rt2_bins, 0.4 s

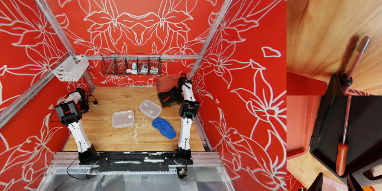R 541 -341 90, 30 37 -88, -68 -56 -47, 37. L 407 532 14, -7 21 -97, -87 -49 -5, 0. Camera -61 -56 790, 65 0 -76, 0 -100 -1

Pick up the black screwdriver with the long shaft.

0 128 127 128 128 128 129 156 128 128 128 128 128 128 255
